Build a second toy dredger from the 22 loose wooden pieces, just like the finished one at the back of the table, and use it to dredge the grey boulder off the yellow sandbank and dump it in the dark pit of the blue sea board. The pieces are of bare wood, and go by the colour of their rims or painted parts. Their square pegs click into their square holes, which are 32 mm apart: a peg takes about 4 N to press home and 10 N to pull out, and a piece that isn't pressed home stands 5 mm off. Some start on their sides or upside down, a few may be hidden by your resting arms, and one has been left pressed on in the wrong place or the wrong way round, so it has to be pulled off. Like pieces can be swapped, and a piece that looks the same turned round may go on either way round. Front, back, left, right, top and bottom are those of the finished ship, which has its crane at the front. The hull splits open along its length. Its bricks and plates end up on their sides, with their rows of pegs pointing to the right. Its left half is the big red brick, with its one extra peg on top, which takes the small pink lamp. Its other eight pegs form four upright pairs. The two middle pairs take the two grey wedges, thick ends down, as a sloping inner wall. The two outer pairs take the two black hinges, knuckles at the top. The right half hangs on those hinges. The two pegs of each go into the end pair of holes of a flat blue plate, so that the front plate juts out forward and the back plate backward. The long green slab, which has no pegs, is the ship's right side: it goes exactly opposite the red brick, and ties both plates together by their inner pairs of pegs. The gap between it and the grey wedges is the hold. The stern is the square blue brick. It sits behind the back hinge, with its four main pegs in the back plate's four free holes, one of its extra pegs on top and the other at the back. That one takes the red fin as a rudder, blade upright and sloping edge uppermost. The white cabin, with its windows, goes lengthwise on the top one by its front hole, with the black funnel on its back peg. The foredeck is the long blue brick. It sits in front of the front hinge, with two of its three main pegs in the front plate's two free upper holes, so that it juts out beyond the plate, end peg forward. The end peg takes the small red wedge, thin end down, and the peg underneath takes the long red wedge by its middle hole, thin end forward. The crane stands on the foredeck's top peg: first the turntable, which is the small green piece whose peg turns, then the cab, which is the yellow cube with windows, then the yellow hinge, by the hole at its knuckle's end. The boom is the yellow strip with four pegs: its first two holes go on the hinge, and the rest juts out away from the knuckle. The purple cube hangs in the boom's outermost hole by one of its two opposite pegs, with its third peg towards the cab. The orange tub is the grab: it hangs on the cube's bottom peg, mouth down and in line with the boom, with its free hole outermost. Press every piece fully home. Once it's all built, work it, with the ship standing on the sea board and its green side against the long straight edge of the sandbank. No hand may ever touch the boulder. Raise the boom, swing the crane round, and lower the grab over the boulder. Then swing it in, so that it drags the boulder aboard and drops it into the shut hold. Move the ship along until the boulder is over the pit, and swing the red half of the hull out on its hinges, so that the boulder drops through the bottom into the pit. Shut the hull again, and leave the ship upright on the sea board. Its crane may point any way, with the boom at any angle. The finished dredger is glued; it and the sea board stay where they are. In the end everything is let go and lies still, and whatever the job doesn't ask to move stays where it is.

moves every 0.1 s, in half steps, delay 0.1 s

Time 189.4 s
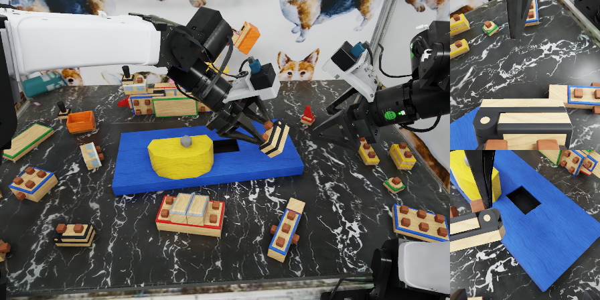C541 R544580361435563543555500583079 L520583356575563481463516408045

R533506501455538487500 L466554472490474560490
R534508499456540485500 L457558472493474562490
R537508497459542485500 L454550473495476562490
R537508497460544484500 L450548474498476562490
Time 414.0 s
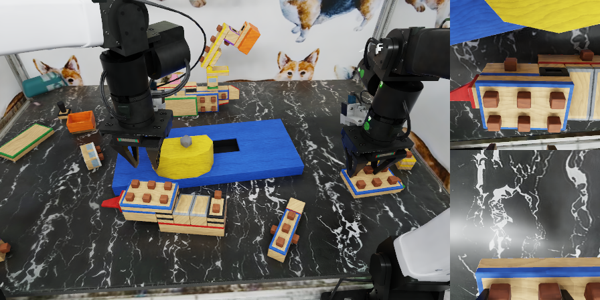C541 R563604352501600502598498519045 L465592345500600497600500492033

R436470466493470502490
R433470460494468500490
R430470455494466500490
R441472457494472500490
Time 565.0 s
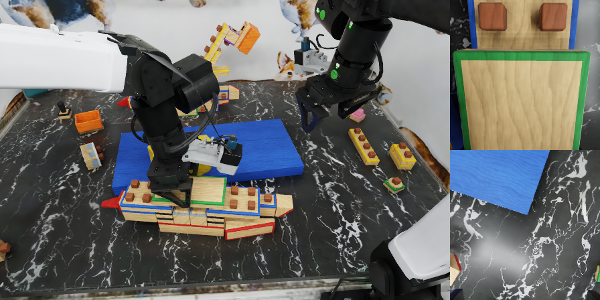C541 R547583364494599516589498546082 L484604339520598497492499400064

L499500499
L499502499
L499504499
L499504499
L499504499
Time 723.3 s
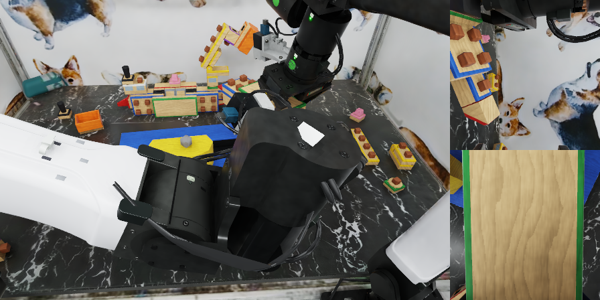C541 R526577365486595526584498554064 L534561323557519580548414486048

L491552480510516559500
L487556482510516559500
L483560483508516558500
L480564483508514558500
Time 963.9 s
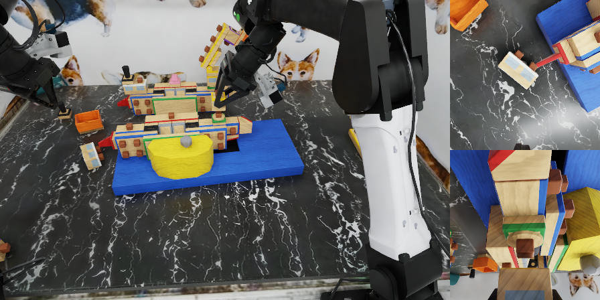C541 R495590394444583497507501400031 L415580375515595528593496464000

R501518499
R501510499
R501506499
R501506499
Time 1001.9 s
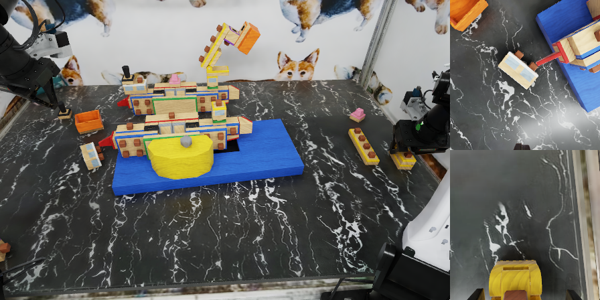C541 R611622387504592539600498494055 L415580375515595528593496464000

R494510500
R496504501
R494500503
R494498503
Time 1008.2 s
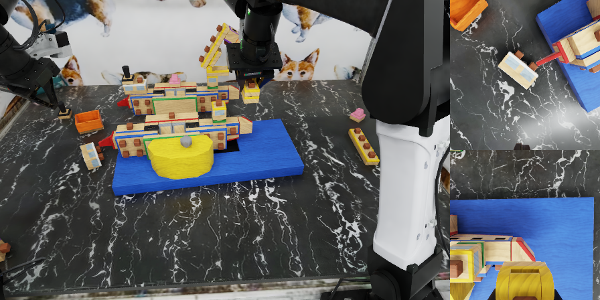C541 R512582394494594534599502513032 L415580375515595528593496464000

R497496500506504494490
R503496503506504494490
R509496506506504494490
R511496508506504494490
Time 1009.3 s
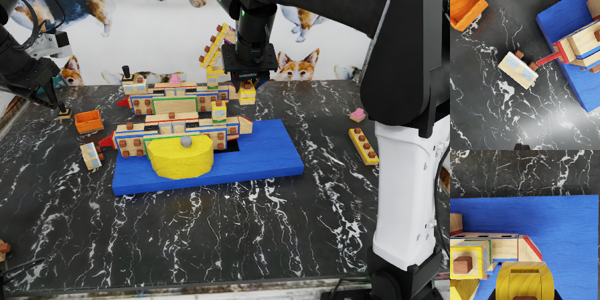C541 R511581393495593535599500512032 L415580375515595528593496464000

R507498507
R504498504
R503498503
R503498503
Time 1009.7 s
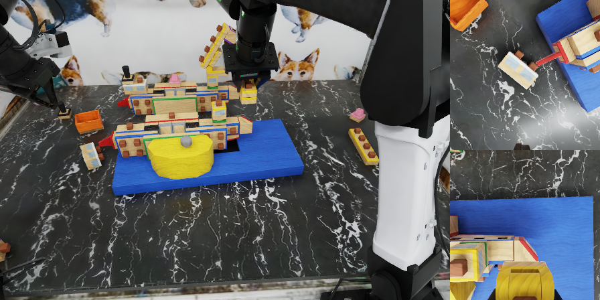C541 R510581394496593537599499512032 L415580375515595528593496464000

R503498503
R503498503
R503498503
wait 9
R479500499
R460504498
R445508497
R442516491497498500490
R457520489
R470516491
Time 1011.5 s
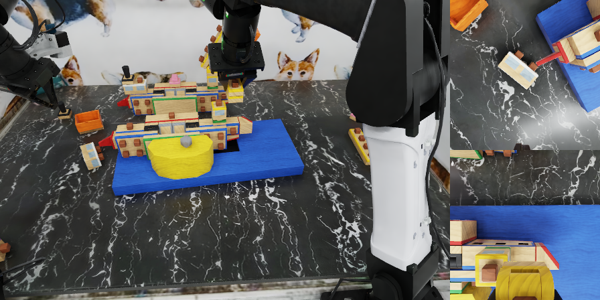C541 R502581394494592538599500515032 L415580375515595528593496464000

R476512493496504499490
R476512493
R479514490
R481516490494504497490
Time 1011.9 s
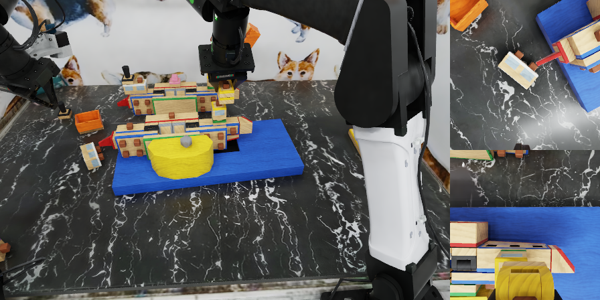C541 R498582394493592538599501515032 L415580375515595528593496464000

R487514490494504497490
R491518492496504499490
R497524492496504499490
R498524493
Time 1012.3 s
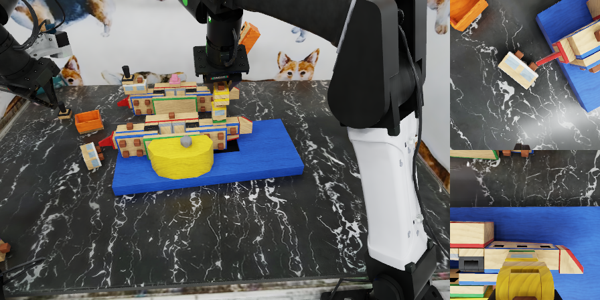C541 R496582394493592538599501515032 L415580375515595528593496464000

R500522492
R498514493
R500512494
R498512493
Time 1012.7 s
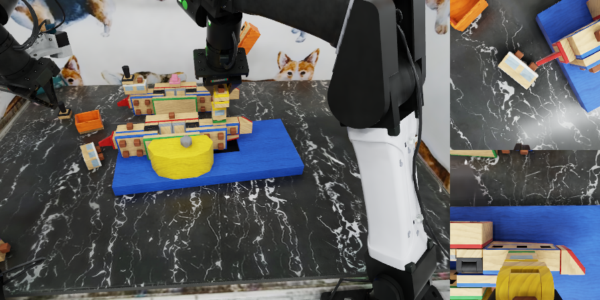C541 R496584394494592538599501514032 L415580375515595528593496464000

R500512492
R500512492
R500512492
R500512492
R500512492
R500512492
R500512492
R501510493
R499506496
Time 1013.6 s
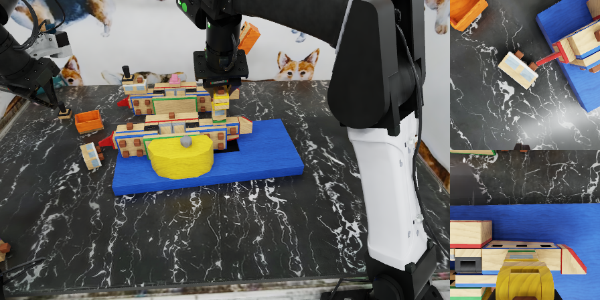C541 R496585393495593537599500514032 L415580375515595528593496464000

hold
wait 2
R499500496
R497500494
R499500496
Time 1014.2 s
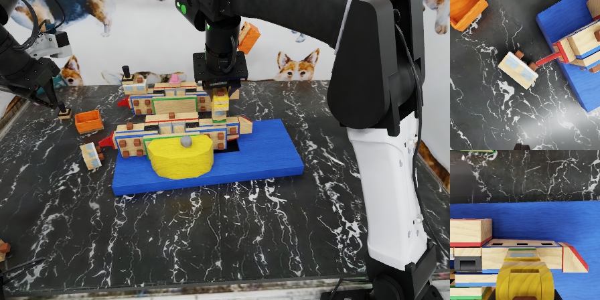C541 R496586392495593537599500513032 L415580375515595528593496464000

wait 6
R501496499
R501496499
R500496500
R500494500
R500494500
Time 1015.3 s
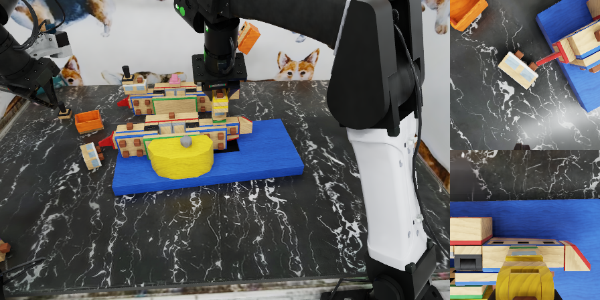C541 R496586392495593536599500513032 L415580375515595528593496464000

R500494500
R500494500
R500494500
R500494500
R500494500
R500494500
R500494500
R500494500
R500494500
R500496500
R500496500
R500496500
R500496500
R500496500
R500494500
R500498500500498500490
R500500500
R500502500
R500504500
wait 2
R500506500
R500508500
R501512499
R501514499
R501514499
R500512500
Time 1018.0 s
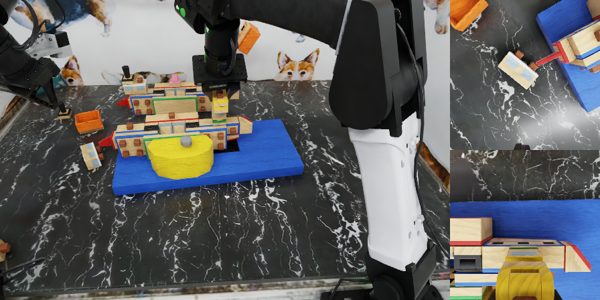C541 R496587392495593537599500513032 L415580375515595528593496464000

R500508500
R500506500
R500506500
R500506500
R500506500
R500506500
R500506500
R500506500
R500506500
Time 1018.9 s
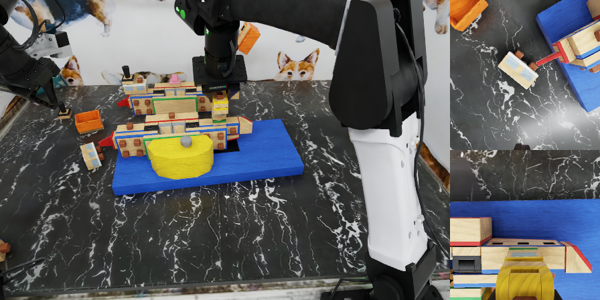C541 R496587392495593537599500513032 L415580375515595528593496464000

hold
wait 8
R504520490491498497490
R507534484487498493490
R510544479483498492490
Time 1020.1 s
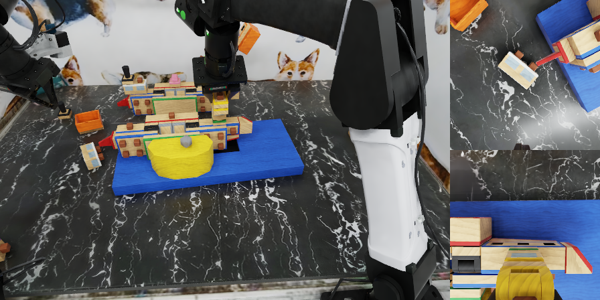C541 R496588392495593537599500514032 L415580375515595528593496464000

R511550474480498489490
R512550473480498489490
R514550471479498488490
R515554470476498488490
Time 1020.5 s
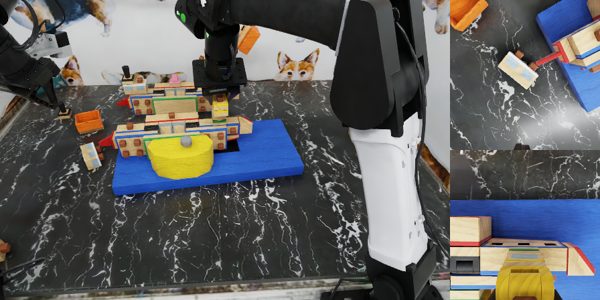C541 R496589392495593537599500514032 L415580375515595528593496464000

R516558469474498486490
R518564464473498485490
R518568461471498484490
R520572459470498482490
R520572459470498482490
R522572460470498482490
R522572460470498482490
R522572460470498482490
R522572460470498482490
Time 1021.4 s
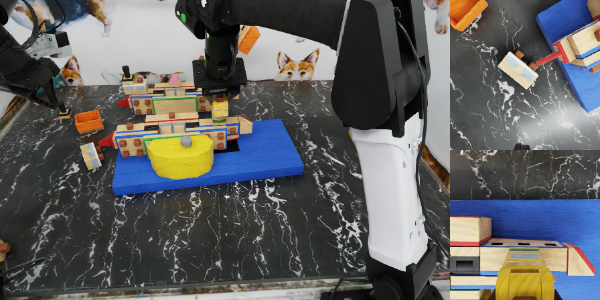C541 R496589392494593537599500515032 L415580375515595528593496464000

R522572460470498482490
R522572460469498484490
R522572460470498482490
R522572460470498482490
R519572460469498484490
R518560467473500485490
R512548473479500488490
R510536479484500490490
R505524486489500495490
R504512493494500497490
R501500499499500499490
R501502496497500500520
R501502496497500500520
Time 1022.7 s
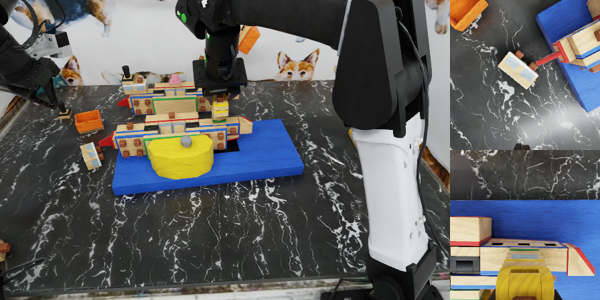C541 R496589392494593537599500515041 L415580375515595528593496464000

R501502496497500500518
hold
hold
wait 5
R503484491
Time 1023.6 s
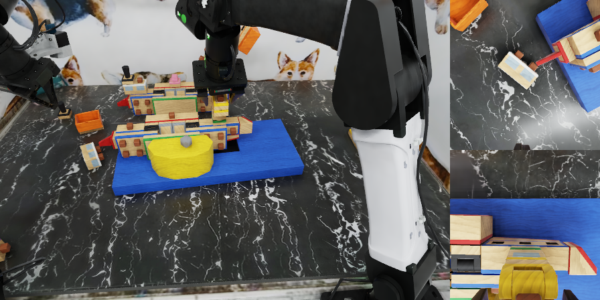C541 R496589391494593536599500515050 L415580375515595528593496464000

R503468486
R503452483
R501438482
R500436477
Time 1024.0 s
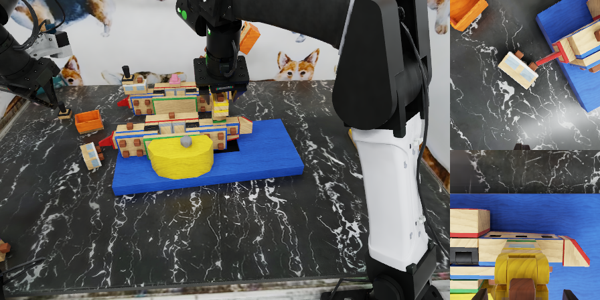C541 R497584390495593535599500515050 L415580375515595528593496464000

R502436474
R525440494
R550442515500504500500
R560452524
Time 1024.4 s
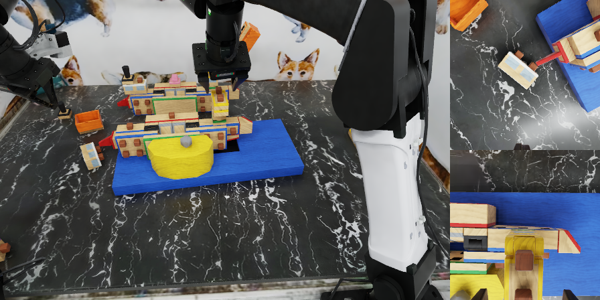C541 R499575389494593536599501515050 L415580375515595528593496464000

R574472535497506497500
R577496538496502496500
R577510538494500497500
R549508527
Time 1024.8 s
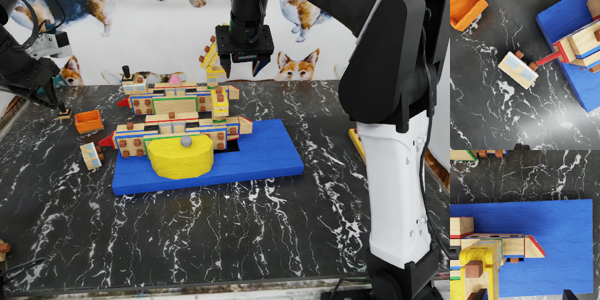C541 R513574396496594534599500510050 L415580375515595528593496464000

R549514525499498499505
R551514527500496500505
R566516533
R552504533503498503500
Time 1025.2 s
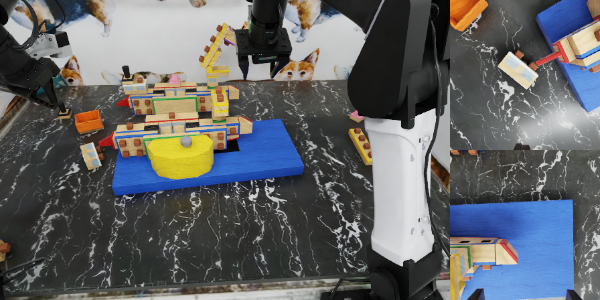C541 R521577398498595531599499510055 L415580375515595528593496464000

R553502532506500503500
R553506529507498504500
R564514529506498503500
R550506526506498503500
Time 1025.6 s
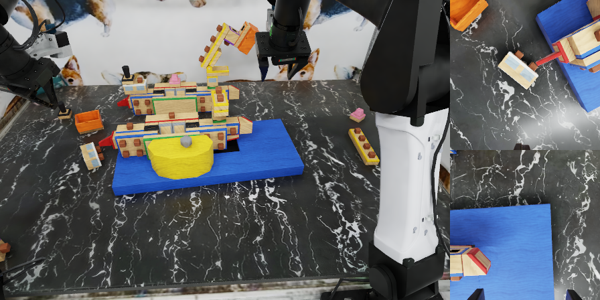C541 R533581402499595530600499508055 L415580375515595528593496464000

R553506529509498503500
R554510524509496503500
R567518523507498504500
R551508522509498503500
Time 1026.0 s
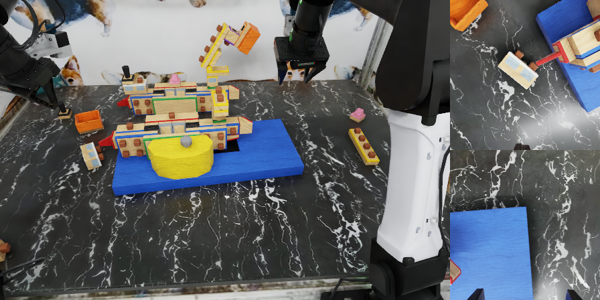C541 R541584404498596530600500507055 L415580375515595528593496464000

R554510522509498503500
R554512519510496501500
R565520516509498503500
R553512515509498503500
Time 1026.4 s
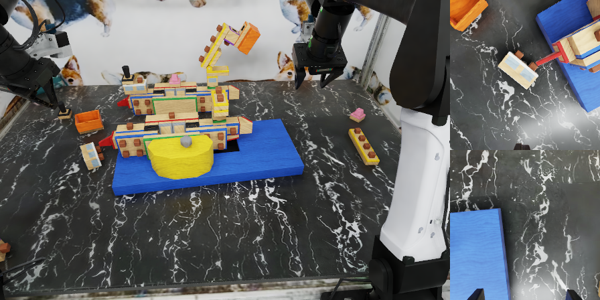C541 R554588405499595530600499505055 L415580375515595528593496464000

R553512515510498501500
R554514513511496503500
R565522507511498503500
R551512510510498501500
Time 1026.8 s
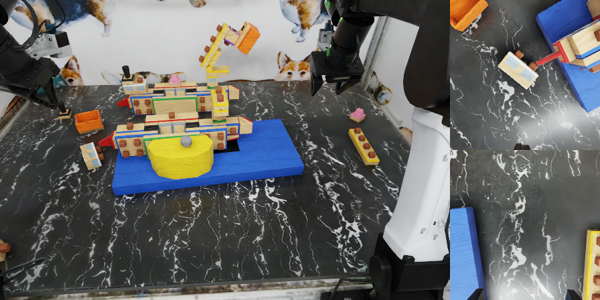C541 R562592404499595530600500504055 L415580375515595528593496464000

R552514509510498501500
R551518508513496501500
R562530499511496503500
R551518502510498501500
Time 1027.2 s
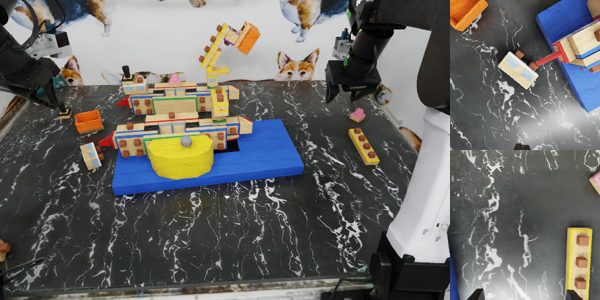C541 R574598402499595531600500502055 L415580375515595528593496464000

R550516503511498500500
R548520502514496500500
R554530493511496500500
R547522498511498500500
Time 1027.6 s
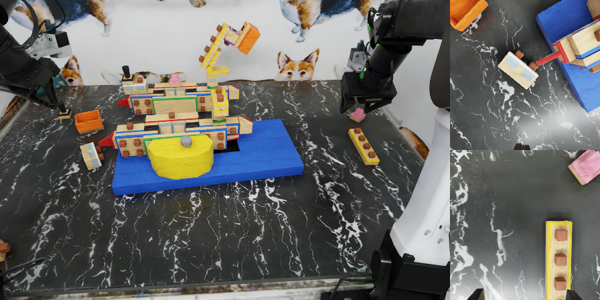C541 R582603399500595532600500501055 L415580375515595528593496464000

R537518505511498500500
R523516508513496501500
R519518507511496500500
R520516505511498500500
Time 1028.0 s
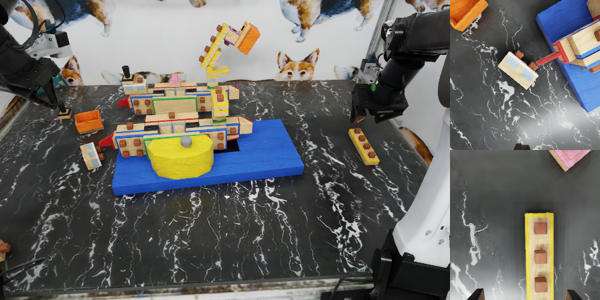C541 R587608397500594533600500501055 L415580375515595528593496464000

R519512507511498500500
R514506508511498500500
R513504510510498501500
R513502510508498500500
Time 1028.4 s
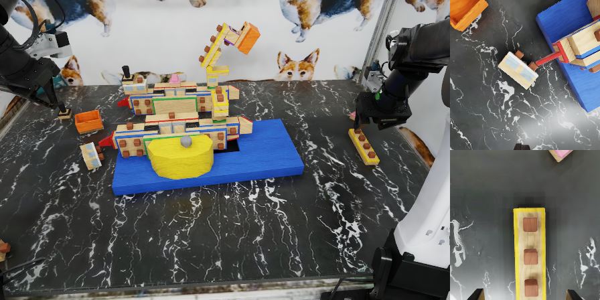C541 R589611397500594534600499501055 L415580375515595528593496464000

R511504508508498500500
R511508505507498501500
R507506504507498501500
R504500507507498501500
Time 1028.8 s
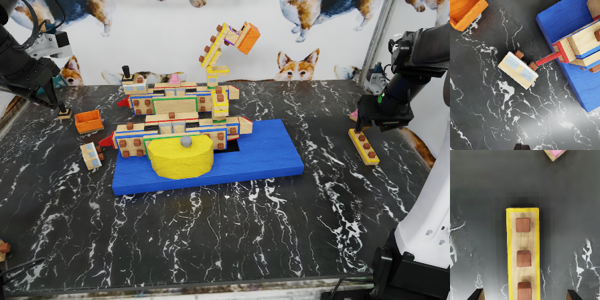C541 R590612396500594535600499501055 L415580375515595528593496464000

R502496510507498501500
R502494510506498500500
R500494508
R500494508
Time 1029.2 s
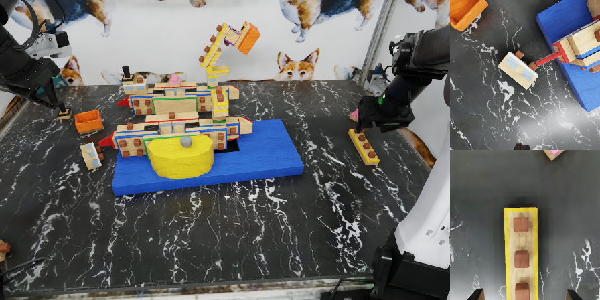C541 R590612397500593536600499501055 L415580375515595528593496464000

R500494508
R500494508
R500494508
R500494508
R500496506
R500496503
hold
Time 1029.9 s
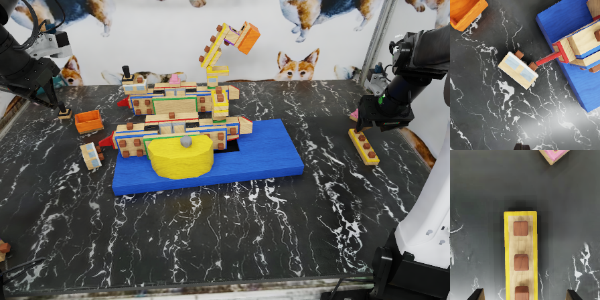C541 R590612397500593537600499502055 L415580375515595528593496464000

hold
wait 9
R499522510
R498540520
R496554524
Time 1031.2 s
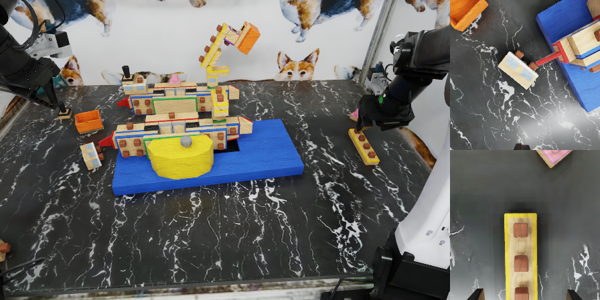C541 R591612399501592539600499502055 L415580375515595528593496464000

R496556521
R496558516494502503500
R495550514
R495546514
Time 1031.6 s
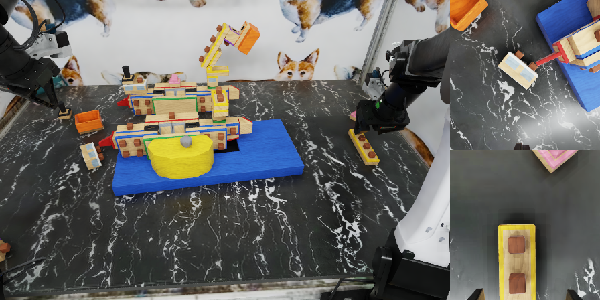C541 R592617401501592539600499502055 L415580375515595528593496464000

R493546513
R492544509
R492544509494502503500
R490544507494502503500
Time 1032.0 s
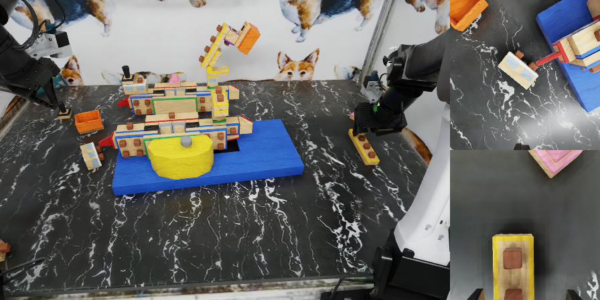C541 R592620402501592540600499501055 L415580375515595528593496464000

R489542506494502503500
R489538503494502503500
R489534503493500502500
R490532502493500502500
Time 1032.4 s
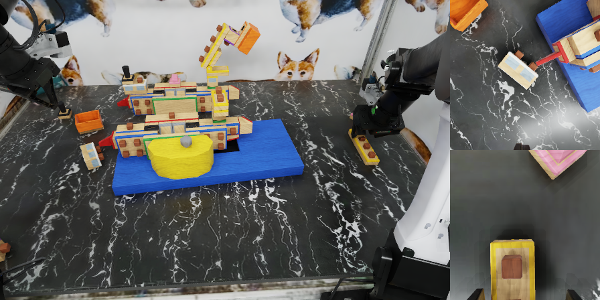C541 R592622403501592540600499501055 L415580375515595528593496464000

R490530502493500502500
R490528502493502502500
R490528502493502502500
R490528502493502502500
R492528500493502502500
R492526500493502502500
R492526500493502502500
R493526502493502502500
R493526502493502502500
R492526500493502502500
R492526500493502502500
R493526502493502502500
R492526500493502502500
R493526502494502503500
R493526502493502502500
R493526502493502502500
R492526500493502502500
R492526500493502502500
R492526500493502502500
R492526500494502503500
R493526502493502502500
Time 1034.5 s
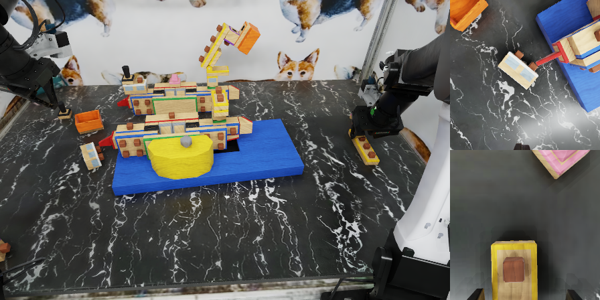C541 R591623403500592540600499501055 L415580375515595528593496464000

R494522500
R496516501
R496512501
R496512501
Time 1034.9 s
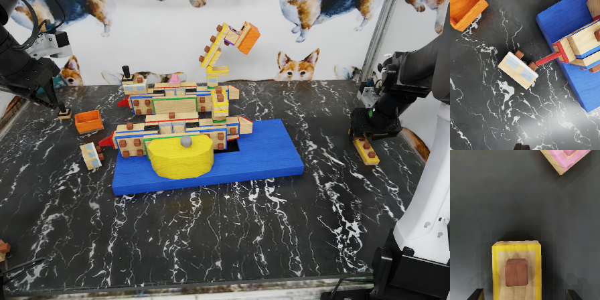C541 R591624403500592538600500501055 L415580375515595528593496464000

R496512501
R496512501
R496512501
R499510501
R501506501
R503500503
R504498504
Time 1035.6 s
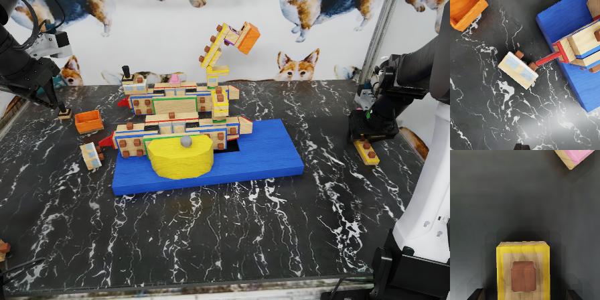C541 R590626403499593537600500501055 L415580375515595528593496464000

R504498504
R504498504
R504498504
R504498504
R503498503
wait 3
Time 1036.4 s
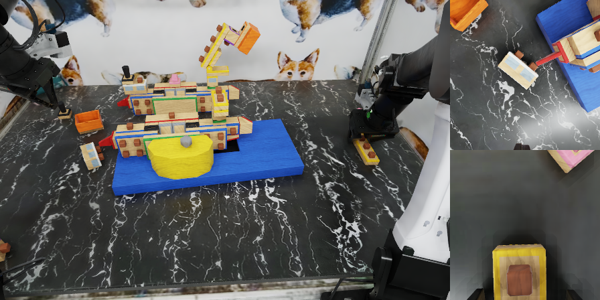C541 R591626403500593537600500501055 L415580375515595528593496464000

R500498500500500500460
R500498500500500500460
R499500499500500500463
R500500497500500500469
